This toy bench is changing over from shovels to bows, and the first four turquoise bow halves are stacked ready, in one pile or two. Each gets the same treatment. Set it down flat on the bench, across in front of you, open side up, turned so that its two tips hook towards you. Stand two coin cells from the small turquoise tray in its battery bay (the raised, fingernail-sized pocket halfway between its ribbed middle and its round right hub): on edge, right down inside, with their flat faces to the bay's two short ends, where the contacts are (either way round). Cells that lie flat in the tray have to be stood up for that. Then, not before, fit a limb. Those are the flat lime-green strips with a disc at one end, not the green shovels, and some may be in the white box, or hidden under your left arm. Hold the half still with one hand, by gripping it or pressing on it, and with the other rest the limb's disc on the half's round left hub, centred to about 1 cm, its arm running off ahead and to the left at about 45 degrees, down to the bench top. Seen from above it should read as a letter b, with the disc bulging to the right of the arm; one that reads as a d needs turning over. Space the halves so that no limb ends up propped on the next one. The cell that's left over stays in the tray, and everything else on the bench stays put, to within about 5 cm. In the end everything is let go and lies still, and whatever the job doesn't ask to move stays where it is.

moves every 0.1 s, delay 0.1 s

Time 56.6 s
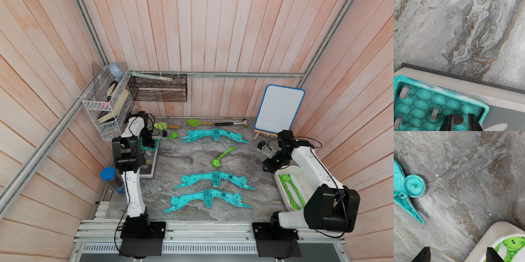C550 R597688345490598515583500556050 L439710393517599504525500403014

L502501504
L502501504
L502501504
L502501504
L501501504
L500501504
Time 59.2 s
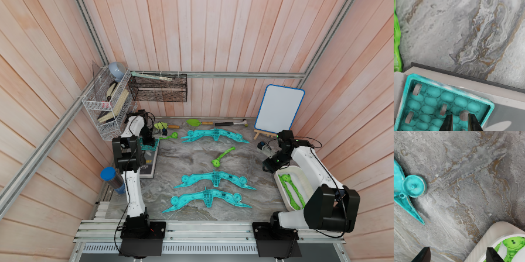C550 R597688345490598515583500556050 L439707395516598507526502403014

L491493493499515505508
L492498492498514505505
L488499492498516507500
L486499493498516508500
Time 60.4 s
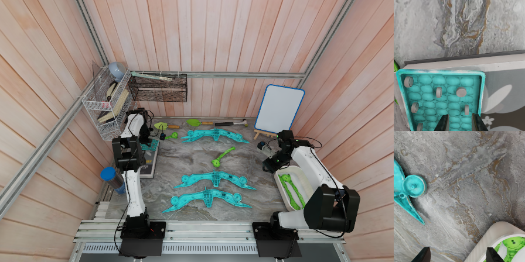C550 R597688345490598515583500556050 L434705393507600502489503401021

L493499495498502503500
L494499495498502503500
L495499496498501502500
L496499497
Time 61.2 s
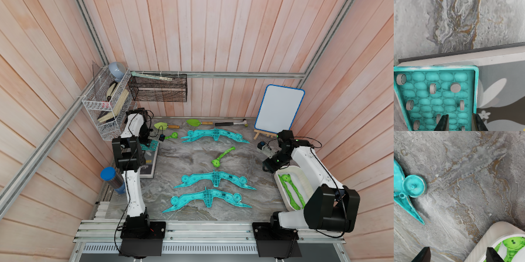C550 R597688345490598515583500556050 L433705392504600500487501401021

hold
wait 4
L500505500
L499509499
L499511499
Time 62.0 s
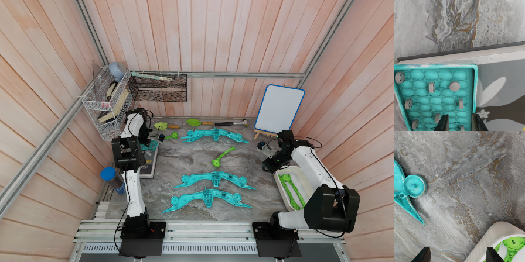C550 R597688345490598515583500556050 L433705392504600500487501401021

L499511498
L499508500
L500507501
L500507502
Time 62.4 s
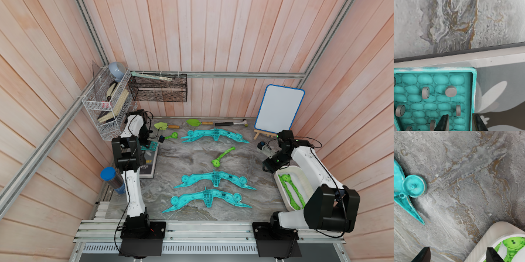C550 R597688345490598515583500556050 L432708391504600499487500401021

L501508501
L501508501
L501509500
L501506501
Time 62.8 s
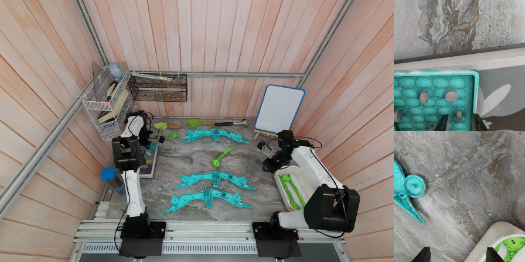C550 R597688345490598515583500556050 L432709391504600499487500401021

L501505501
L501503501
L501503500
L501503500
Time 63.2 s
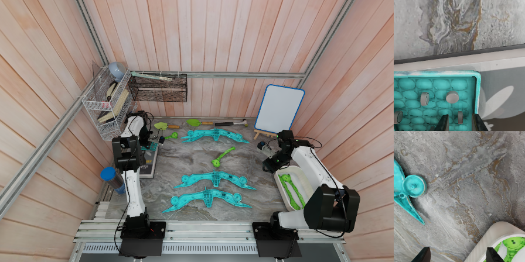C550 R597688345490598515583500556050 L432710391504600500487500401021

L501503500
hold
hold
hold
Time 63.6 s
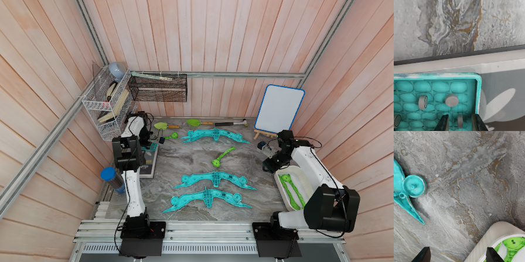C550 R597688345490598515583500556050 L432711391504600500487500401021

hold
L501500500501500500484
L501500500501500500484
L501499501501500500492
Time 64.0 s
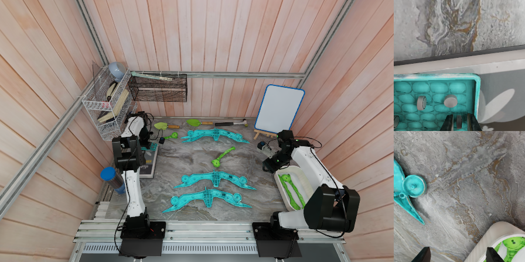C550 R597688345490598515583500556050 L432711391504600500487500401004

L500497501
L500497501
L501497501
L500497501
L500497501
L500492501
L501487501
L502470501
L504454501
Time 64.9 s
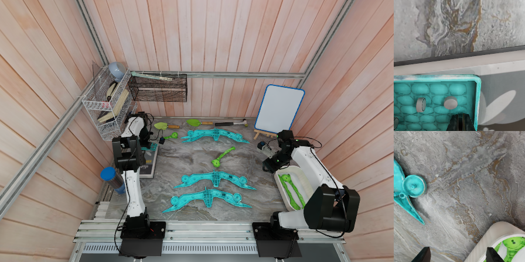C550 R597688345490598515583500556050 L432710392504600500487501401004

L504460499
L503476493
L504493487495499499500
L503496490496499499500
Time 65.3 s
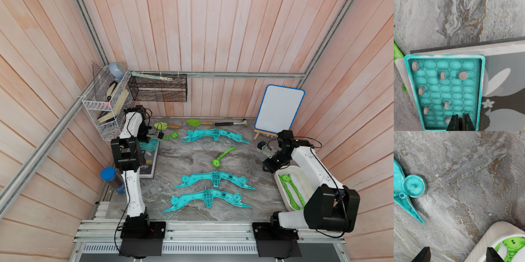C550 R597688345490598515583500556050 L432701393504600503487503401004

L503496493
L503496494
L502496495
L502496497
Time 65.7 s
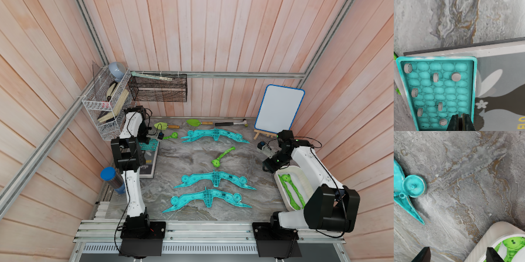C550 R597688345490598515583500556050 L432701392504600500488501401004

L502496499
L501496501
L501496501
L500496502
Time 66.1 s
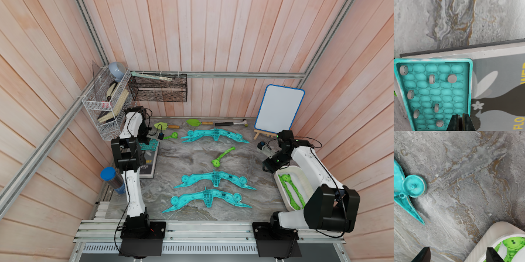C550 R597688345490598515583500556050 L432701391505600499488500401004

L500496502
L500498502
hold
hold
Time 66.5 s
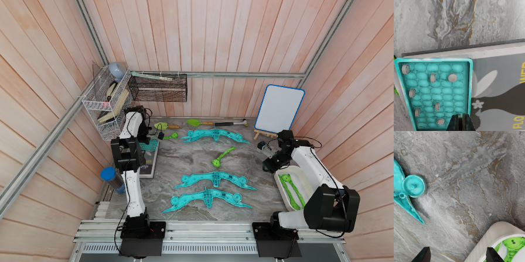C550 R597688345490598515583500556050 L433700391505600500488501401004

hold
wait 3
L512499492501496499500
L525498485502492497500
L536498478503488496500
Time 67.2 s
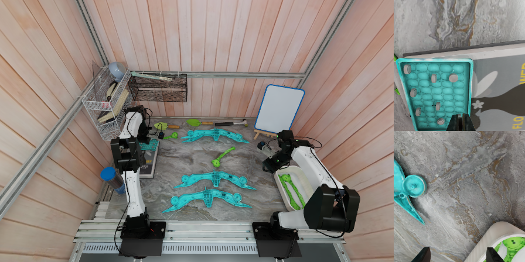C550 R597688345490598515583500556050 L435699388505600500491500400004

L529498487504489497500
L528501489504487496500
L528504489504485496500
L533506481503484495500
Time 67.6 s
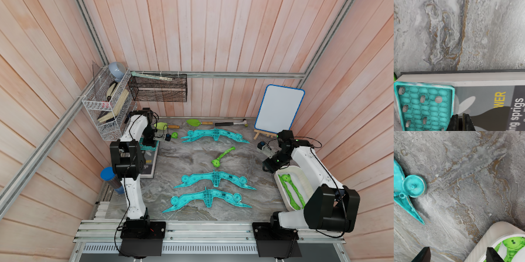C550 R597688345490598515583500556050 L446697382508600504501504400004

L526503488503487496500
L528501490505487496500
L529503489505485495500
L534506482503483495500
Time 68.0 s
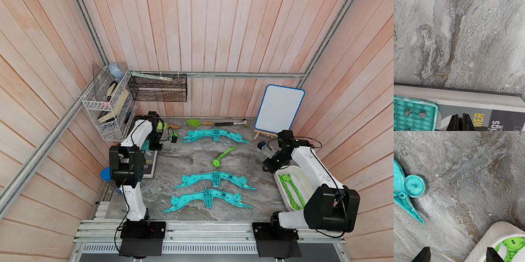C550 R597688345490598515583500556050 L455696375511599508512507401004

L527504489503487496500
L528503491504486495500
L528505488504484495500
L533505482503483495500
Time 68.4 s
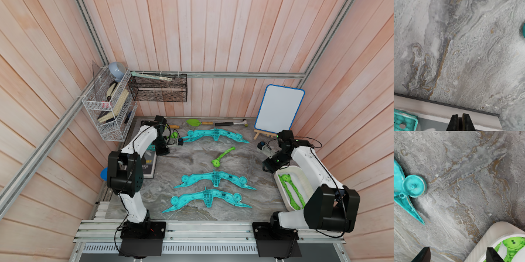C550 R597688345490598515583500556050 L464695370514598512522508403004

L527503489503486496500
L527503491504485496500
L528506489504484496500
L532509483503482495500
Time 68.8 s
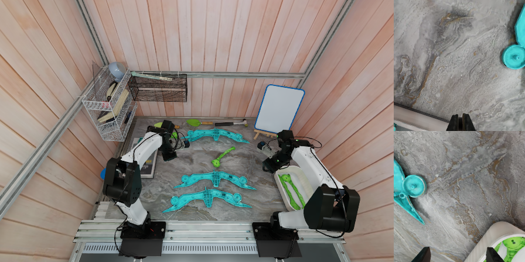C550 R597688345490598515583500556050 L474695363517597516534509406004

L525506490504486497500
L523506493505484497500
L524507493505483497500
L529509488505481497500
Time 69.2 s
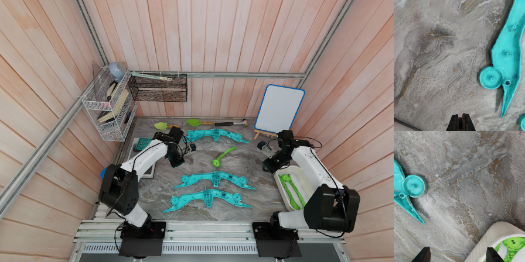C550 R597688345490598515583500556050 L485695355520596520546509412004

L523507493504485498500
L523506495505483498500
L524507494506481498500
L529509489506480497500
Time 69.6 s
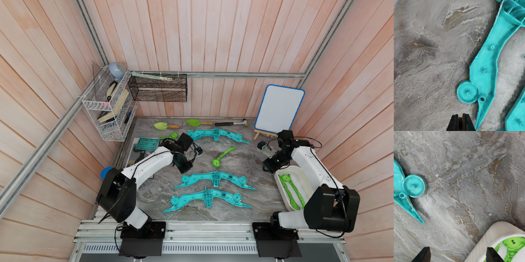C550 R597688345490598515583500556050 L495696349520595524556509418004

L523508493505484497500
L522507496506482497500
L524508496507481497500
L530510490507480497500
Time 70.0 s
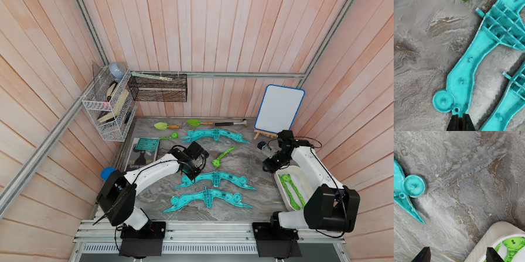C550 R597688345490598515583500556050 L505697342521594528565508425004

L523509494506484497500
L521511497506482497500
L523515497506481498500
L529518492506479498500
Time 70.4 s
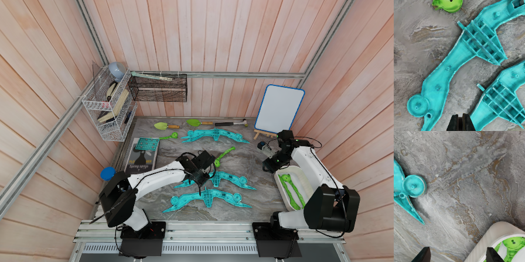C550 R597688345490598515583500556050 L513696336523592532573506432004

L524518495505484499500
L525514498507482498500
L529509500508481497500
L536509496509479496500
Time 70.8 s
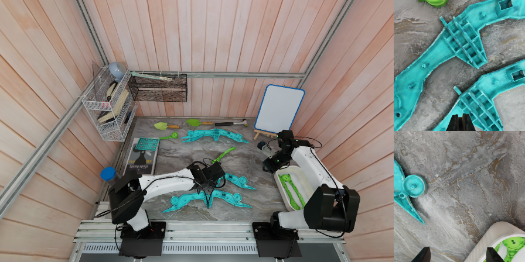C550 R597688345490598515583500556050 L522700328519591537581506442004

L529509498508483497500
L526510499508482497500
L526510498508482497500
L528511497509482497500
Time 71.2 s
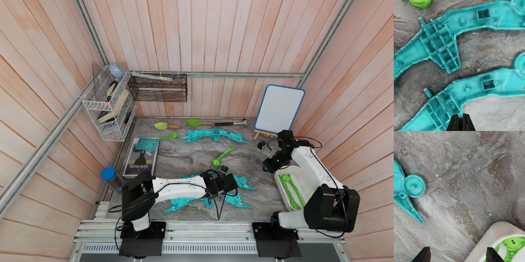C550 R597688345490598515583500556050 L532701323519589541587503451004

L524513495508484498500
L515517500507486500500
L508520506507488501500
L504521508506490502500
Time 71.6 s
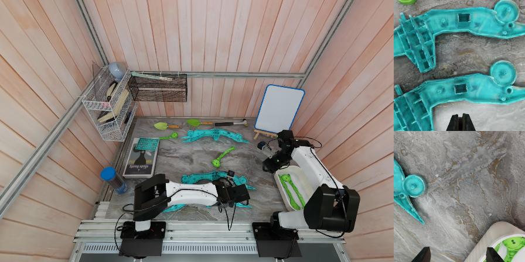C550 R597688345490598515583500556050 L541704318518588545593500462004

L503520508506492502500
L505517507506494501500
L506516508507495500500
L507515508507495500500
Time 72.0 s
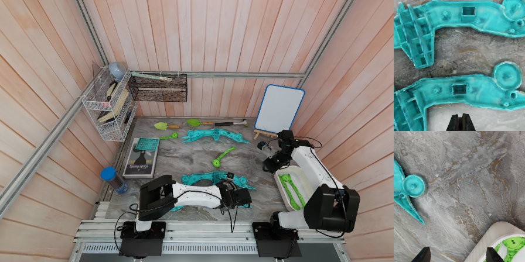C550 R597688345490598515583500556050 L541707317516588546594501467004

L506516508507495501500
L505517508506496502500
L504514509506496502500
L503511510506497501500
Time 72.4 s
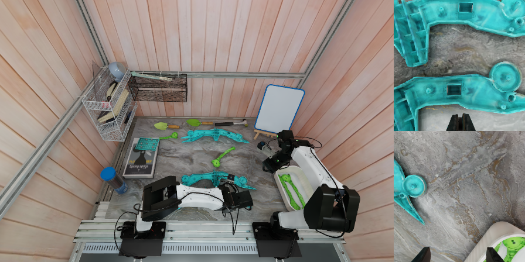C550 R597688345490598515583500556050 L542709316515587546595500469004

L502509510506498501500
L501508510506498502500
L500509509506498502500
L500509509506498503500
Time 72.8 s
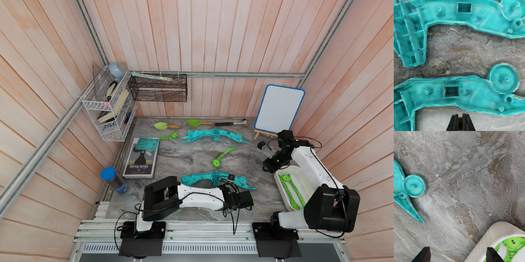C550 R597688345490598515583500556050 L543710316515587547595500469004

L500508508505498502500
L499505506504499502500
L500500504
L500499502
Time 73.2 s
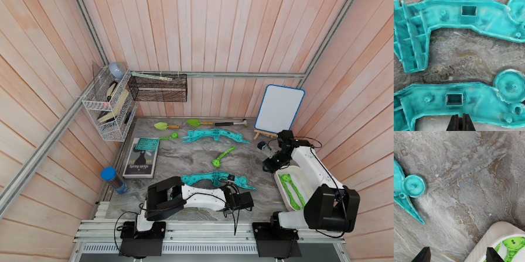C550 R597688345490598515583500556050 L543712318513585551596503471004

hold
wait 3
L500504503
L501506506
L500507506
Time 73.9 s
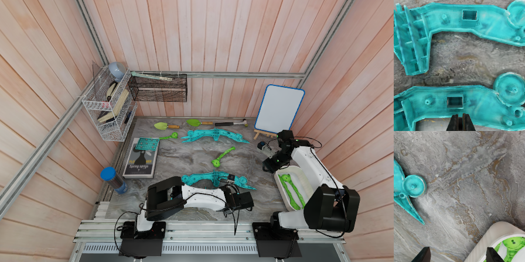C550 R597688345490598515583500556050 L543712319513584552596503471004

L501507506
L500507508
L499508510
L498508509
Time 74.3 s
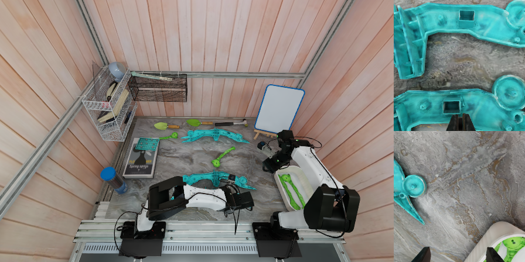C550 R597688345490598515583500556050 L544713320513584552596503471004

L498508506
L497508503
L497508502
L496507501
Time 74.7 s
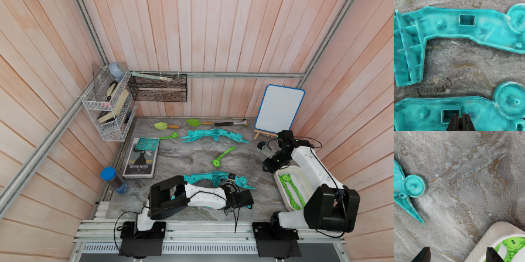C550 R597688345490598515583500556050 L545714322514584553596502471004

L494507501
L494507501
L494507501
L495506501
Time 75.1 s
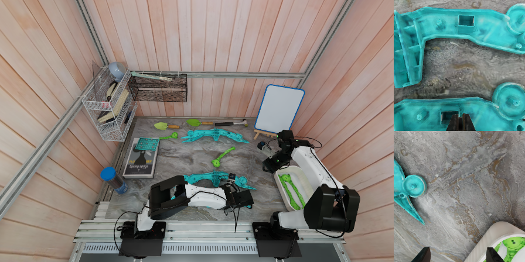C550 R597688345490598515583500556050 L545715322514584553596502471004

L496505500
L498503498
L499502498
hold
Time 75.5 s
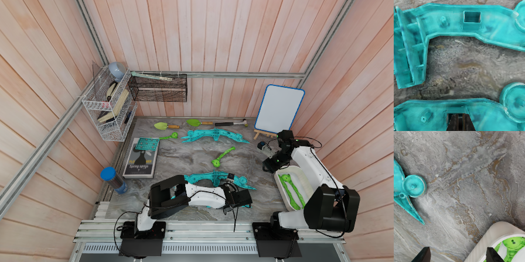C550 R597688345490598515583500556050 L544716322513584552596504471004

hold
hold
hold
L501500500
L501501501
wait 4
L501500500500499500517
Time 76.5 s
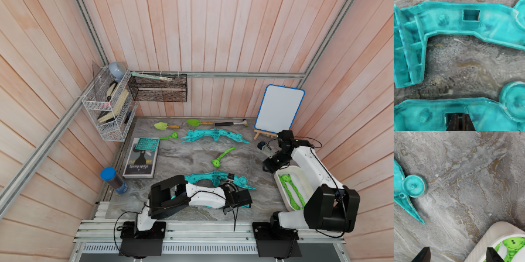C550 R597688345490598515583500556050 L544716322513585551595503470004

L501500500500499500517
L501499500500499499511
L501498500
L501497500
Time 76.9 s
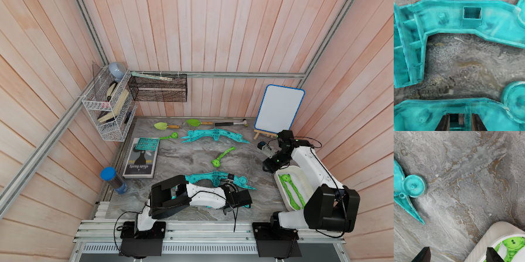C550 R597688345490598515583500556050 L544717322513585551595504470020

L501497501
L501497500
L501497500
L501483500
L501469500
L489468508499504501500
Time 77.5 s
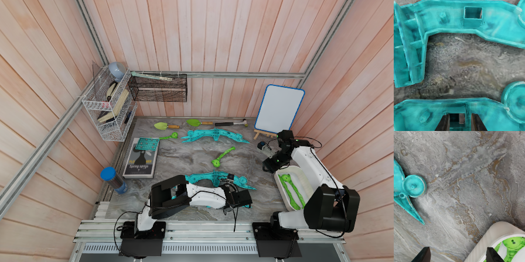C550 R597688345490598515583500556050 L544716322512585551596504471020

L476470516498509502500
L464477522497512504500
L458485522496515507500
L462489519496518507500
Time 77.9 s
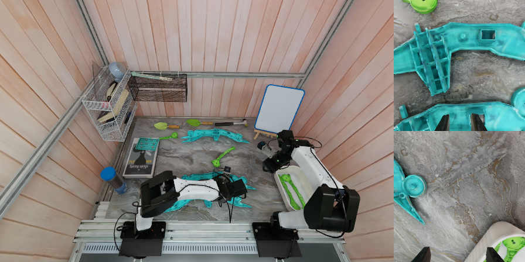C550 R597688345490598515583500556050 L535708330512586549594505467020

L465490517496519506500
L467489517496520505500
L468487518496520505500
L468488517496521505500
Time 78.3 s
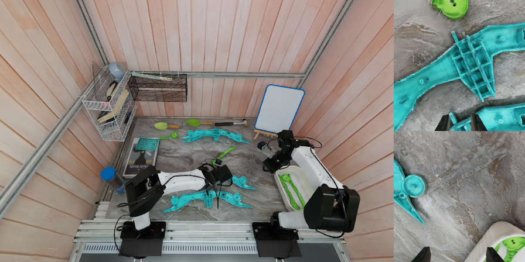C550 R597688345490598515583500556050 L522706338512589543589509455020

L467489516496521505500
L465491515495521506500
L465491514495521506500
L465491514495522506500
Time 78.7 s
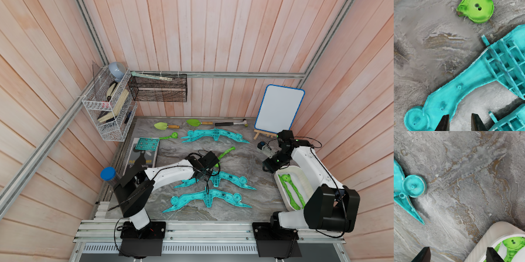C550 R597688345490598515583500556050 L511703347513592538582512443020

L465491514495522505500
L467490514496522505500
L468488516496522504500
L470486518497522503500
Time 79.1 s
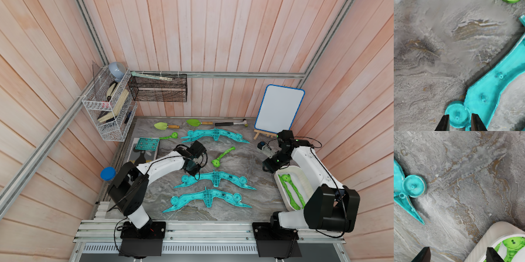C550 R597688345490598515583500556050 L497703353510595530572514432020

L471486519497522503500
L470489518496522504500
L470494516495523504500
L470498516494522505500
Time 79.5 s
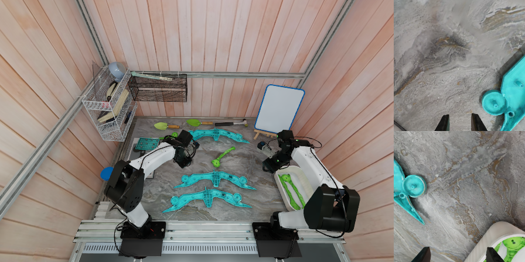C550 R597688345490598515583500556050 L486699362510596527561516422020

L469500515493522505500
L469500516493522505500
L469500516493522504500
L468501516493521504500
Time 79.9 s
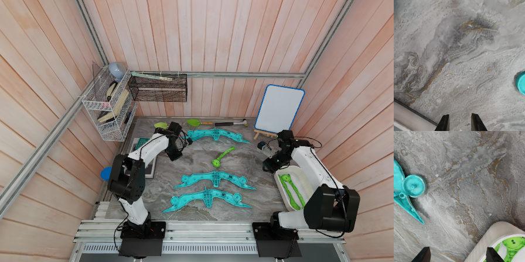C550 R597688345490598515583500556050 L474699371507597521548515413020

L469501516493521504500
L470501516493521503500
L469502515493521503500
L468503515493521503500
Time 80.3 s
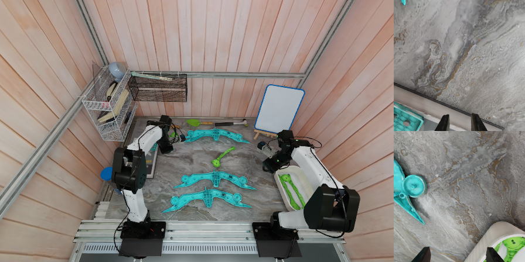C550 R597688345490598515583500556050 L462699379504599516534514407020

L468503514493520503500
L468504515493520504500
L467504515492520504500
L466504515492520505500
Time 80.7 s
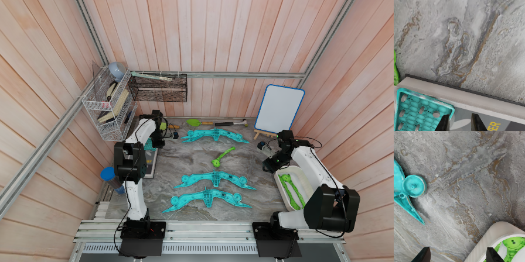C550 R597688345490598515583500556050 L452699387502599513521512403020

L465505514492519505500
L466505511491519505500
L469505508491518505500
L477505503491515503500
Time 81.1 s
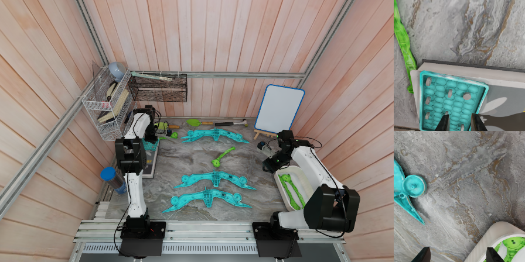C550 R597688345490598515583500556050 L438700397497599510504510401020

L483508498492512502500
L487510496492510501500
L489511496493508501500
L490511498494507500500
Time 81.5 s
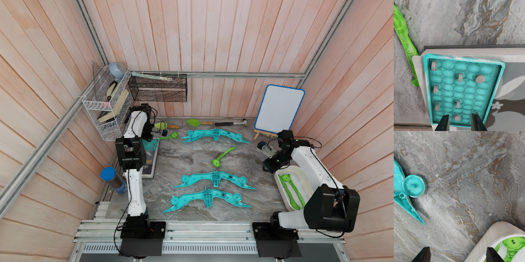C550 R597688345490598515583500556050 L433701399495600507496507400020

L491510497495506500500
L493509497495505500500
L494508497496505500500
L494509498496505499500
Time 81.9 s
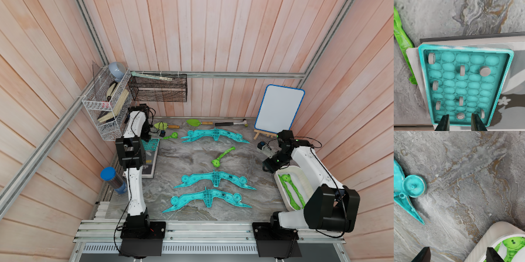C550 R597688345490598515583500556050 L429703400493600505492505400020

L494509498496504499500
L496508497496504499500
L499506496496503499500
L502505494496503499500
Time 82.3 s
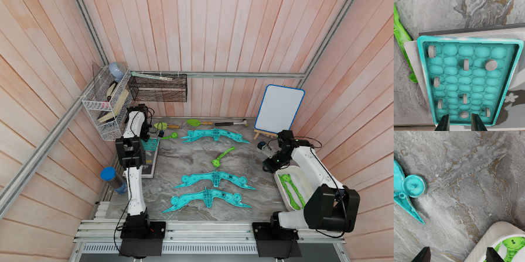C550 R597688345490598515583500556050 L427704401493600505490504401020

L502505495496502499500
L502505494496502498500
L503505495496502498500
L503504495497502498500
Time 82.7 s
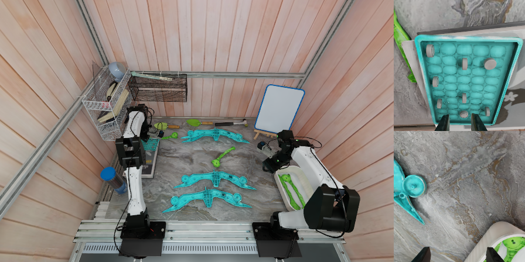C550 R597688345490598515583500556050 L427704400493600504489503401020

L502503497
L502501498
L502501498
L502501499
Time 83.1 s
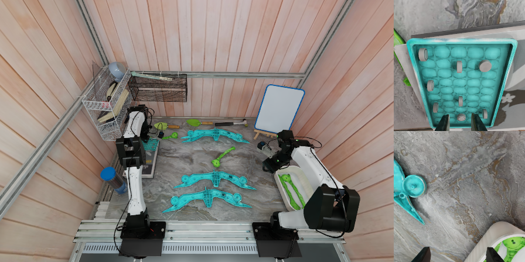C550 R597688345490598515583500556050 L428705400493600502488501401020

hold
hold
hold
hold
